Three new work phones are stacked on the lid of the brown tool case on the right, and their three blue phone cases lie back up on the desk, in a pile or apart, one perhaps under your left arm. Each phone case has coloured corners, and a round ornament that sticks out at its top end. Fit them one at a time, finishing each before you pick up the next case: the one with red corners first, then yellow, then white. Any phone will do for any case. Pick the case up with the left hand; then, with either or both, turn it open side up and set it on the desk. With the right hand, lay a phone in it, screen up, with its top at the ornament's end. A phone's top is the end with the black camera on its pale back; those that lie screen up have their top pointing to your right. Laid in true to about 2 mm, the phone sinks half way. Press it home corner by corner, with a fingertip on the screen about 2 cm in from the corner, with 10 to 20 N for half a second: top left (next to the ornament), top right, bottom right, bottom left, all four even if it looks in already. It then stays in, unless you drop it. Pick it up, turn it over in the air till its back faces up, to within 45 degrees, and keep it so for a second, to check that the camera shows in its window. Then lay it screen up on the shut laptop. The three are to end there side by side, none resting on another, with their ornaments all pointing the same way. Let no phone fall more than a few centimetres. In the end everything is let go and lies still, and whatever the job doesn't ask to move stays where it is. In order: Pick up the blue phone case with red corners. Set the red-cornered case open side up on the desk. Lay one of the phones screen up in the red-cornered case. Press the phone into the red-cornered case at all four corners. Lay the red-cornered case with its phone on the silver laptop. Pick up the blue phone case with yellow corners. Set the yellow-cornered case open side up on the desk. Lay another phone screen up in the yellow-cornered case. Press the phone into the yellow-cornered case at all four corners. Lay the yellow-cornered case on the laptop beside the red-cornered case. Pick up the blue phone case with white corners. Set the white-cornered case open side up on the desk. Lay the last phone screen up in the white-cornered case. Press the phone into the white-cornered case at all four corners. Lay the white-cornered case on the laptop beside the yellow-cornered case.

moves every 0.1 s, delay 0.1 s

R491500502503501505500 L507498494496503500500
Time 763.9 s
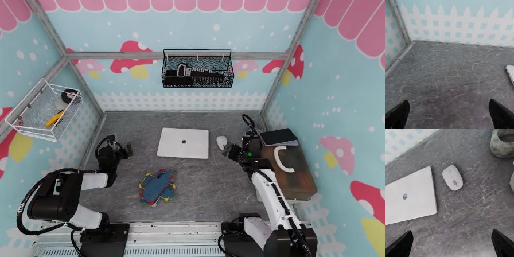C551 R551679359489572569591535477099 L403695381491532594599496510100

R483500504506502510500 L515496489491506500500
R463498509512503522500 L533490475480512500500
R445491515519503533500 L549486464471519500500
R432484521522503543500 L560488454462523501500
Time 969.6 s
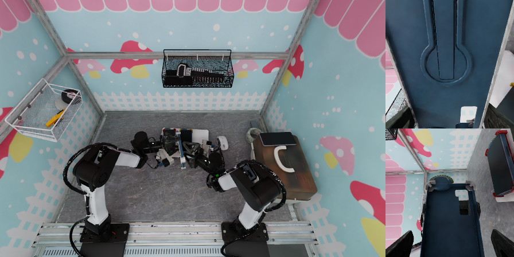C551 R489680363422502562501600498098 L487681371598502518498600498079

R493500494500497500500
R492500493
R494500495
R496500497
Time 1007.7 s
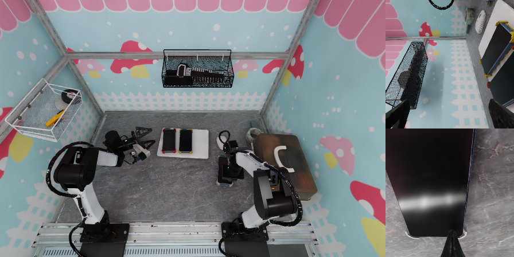C551 R549717337499600498599501488000 L451680383591502541498600498100

R499511499
R500513498
R500511497
R500513497
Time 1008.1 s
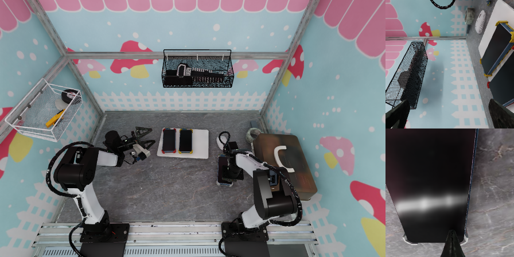C551 R549718338498600499599501488000 L451680383591502541498600498100

R500516497
R500519497
R500518497
R500517497
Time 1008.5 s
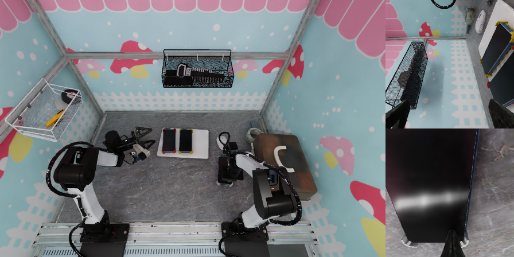C551 R549719338498600499599501488000 L451680383591502541498600498100

R500517497
R500517497
R500517497
R500517497
R500517497
R500517497
R500517497
R500517497
R500517497
R500517497
R500517497
R500509497
R500502497
R493492498
R485482499
R475485501
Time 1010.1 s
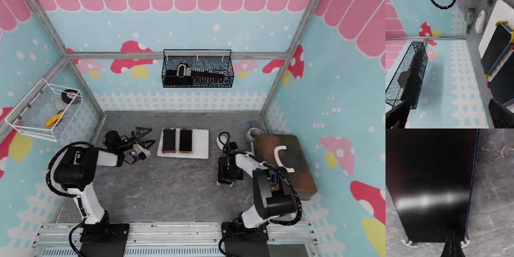C551 R547717338498600499599501489000 L451680383591502541498600498100

R473491502
R480498499500503499500
R491506497499504499500
R497511498500504499500
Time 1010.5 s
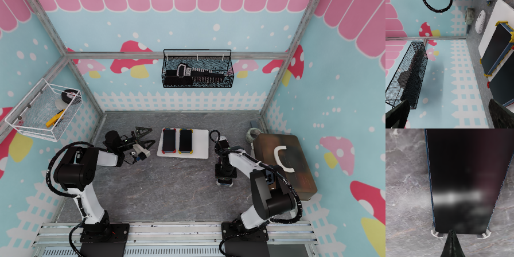C551 R540716339498600499600501490000 L451680383591502541498600498100

R499510499500503499500
R500512498
R500514496
R500514495
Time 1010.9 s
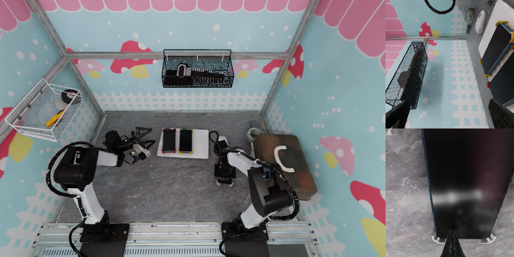C551 R540718339499600499599501489000 L451680383591502541498600498100

R500512495
R500511496
R501514494
R501517494
R501518494
R501518494
R501518494
R501518494
R500518494
R501518494
R501518494
R501518494
R501518494
R501518494
R501518494
R501518494
R501512494
R501505494
R501494495504500498540
R502482496507500497540
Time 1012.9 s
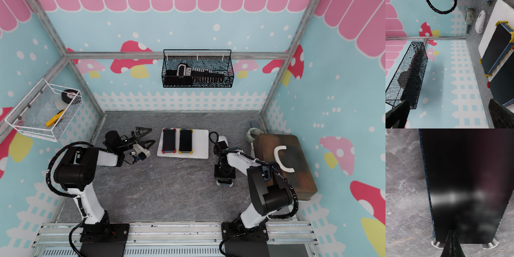C551 R539718339498600499599502489014 L451680383591502541498600498100

R506479498520498494540
R510479500531497492540
R513486501540498491540
R513490510546501491534
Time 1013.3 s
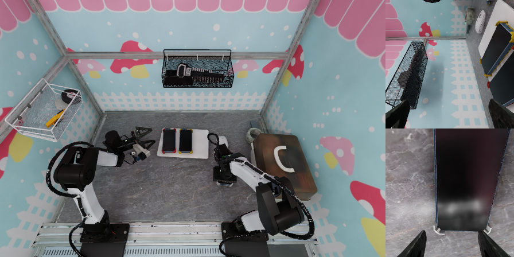C551 R540713336502598521600499495082 L451680383591502541498600498100

R512490519550504494518
R512486524552507497507
R510482526545508500500
R507479525538508502500
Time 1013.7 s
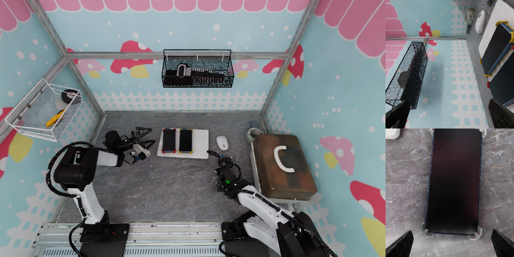C551 R544715336506581558600495495099 L451680383591502541498600498100

R503479523527507503500
R502483517519506503500
R502486513513505503500
R502490508510504502500
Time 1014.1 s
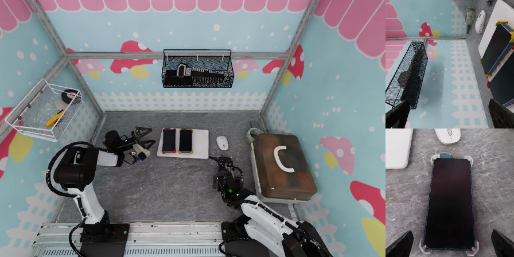C551 R544711340508570571600498492099 L451680383591502541498600498100

R502493505508504502500
R503494504507504501500
R502495503505503501500
R501496503504502501500
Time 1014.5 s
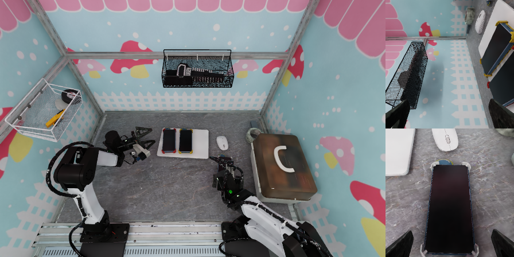C551 R545710341509567574599498489099 L451680383591502541498600498100

R500498502
hold
hold
hold
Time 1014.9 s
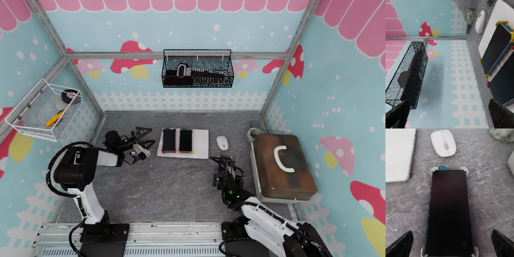C551 R545709342509565576599500488099 L451680383591502541498600498100

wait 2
R500503503
R500504507
R501508518
R501510527501499500500
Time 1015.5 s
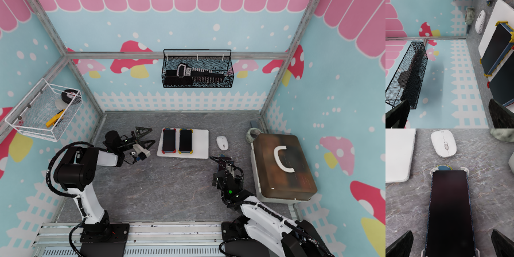C551 R545711343511565575599498487099 L451680383591502541498600498100

R498505524502498501500
R493501526505496503500
R491496527507496504500
R493500525505497503500
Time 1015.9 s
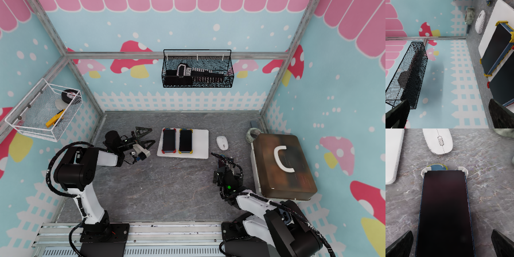C551 R547716348513566574599497485099 L451680383591502541498600498100

R493502521504497502500
R493500518505497503500
R493500516504497503500
R494500512504497503500
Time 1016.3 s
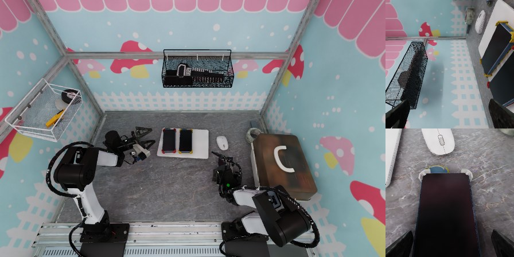C551 R547719352512565575599497486099 L451680383591502541498600498100

R495502509503497502500
R496505506502498502500
R497505504
R498505502
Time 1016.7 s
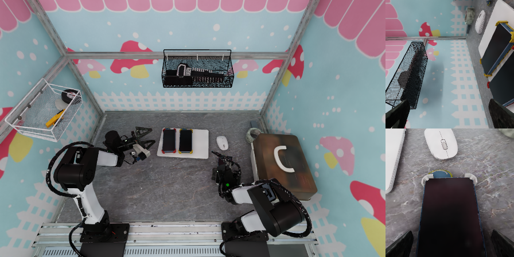C551 R546720353511564576599499486099 L451680383591502541498600498100

R498504502
R498504501
R498504501
R498502501
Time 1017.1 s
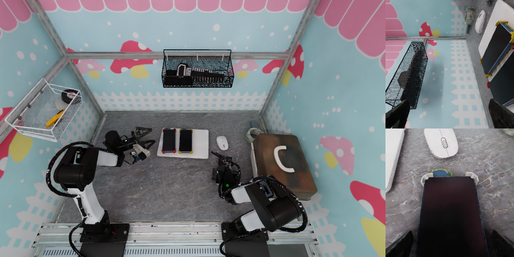C551 R546720354511563577599499486099 L451680383591502541498600498100

R498503501
R499503500
R499503500
R499502500
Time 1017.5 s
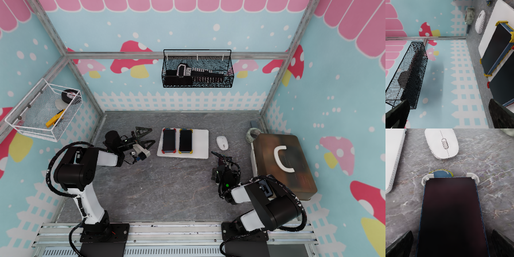C551 R546720354511563577599500487099 L451680383591502541498600498100

R499502500
hold
hold
hold
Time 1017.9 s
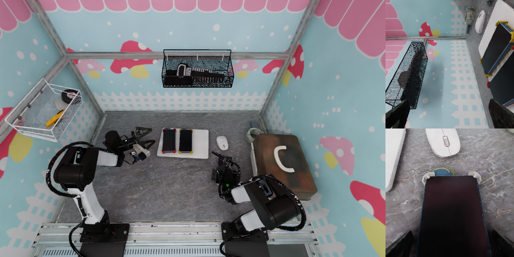C551 R545721354509564577599500488099 L451680383591502541498600498100

hold
R500500500500500500492
R500500500500500500492
R500500500500500500484
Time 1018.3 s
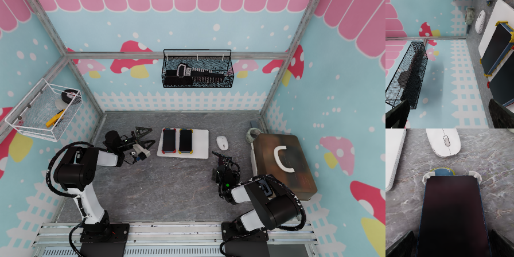C551 R545721354509564577599500488092 L451680383591502541498600498100

R500500500500500500484
R500500500500500500484
R500500500500500500484
R500500500500500500492
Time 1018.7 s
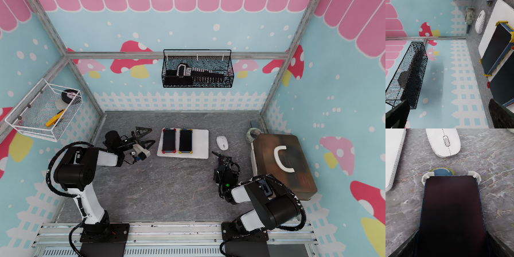C551 R545721354509564577599500488079 L451680383591502541498600498100

R500500500500500500492
R500493500500500500492
R500486500
R498468501503501503490
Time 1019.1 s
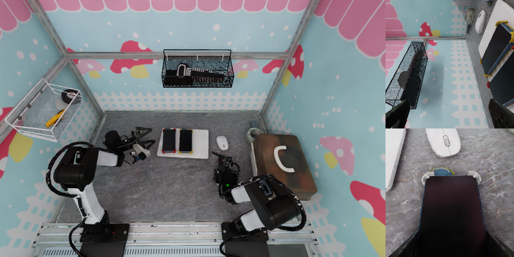C551 R546721353509565576599500488079 L451680383591502541498600498100

R496452504507503507490
R490433510517508517490
R484425513524512526490
R482422512529516534490
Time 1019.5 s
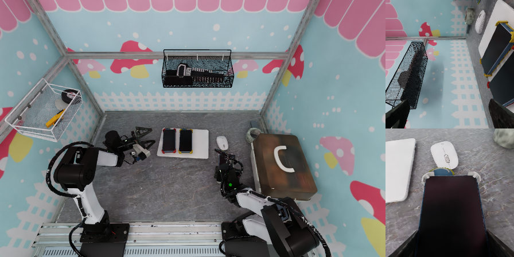C551 R544706353505557582598513485079 L451680383591502541498600498100

R483420512531519538490
R485416514533521543490
R487411516536522546490
R488409517537521551490
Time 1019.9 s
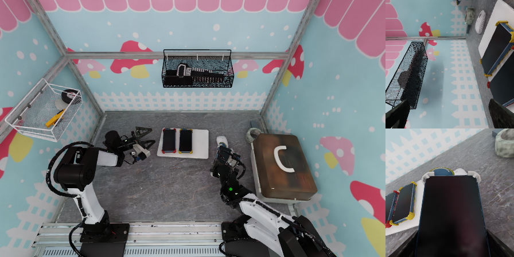C551 R537692354501539592586546479079 L451680383591502541498600498100

R488408516538519555490
R489409515537516558490
R489410512536514559490
R489410510535511561490
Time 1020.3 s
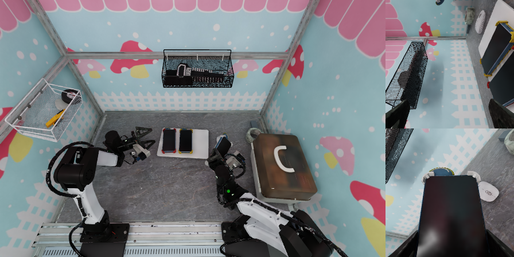C551 R532676358504515599555582486079 L451680383591502541498600498100

R489409508535508562490
R491412505534506563490
R491415503533504563490
R492417501531501564490
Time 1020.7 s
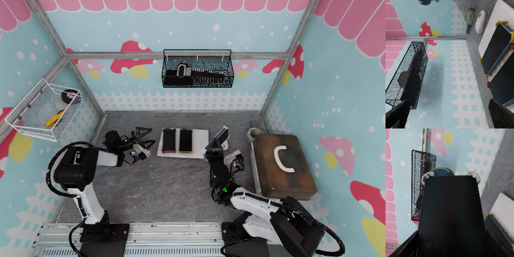C551 R527660361509492599508599507079 L451680383591502541498600498100

R492420500531499563490
R493423498530497563490
R492428497529495562490
R494435496526494557490
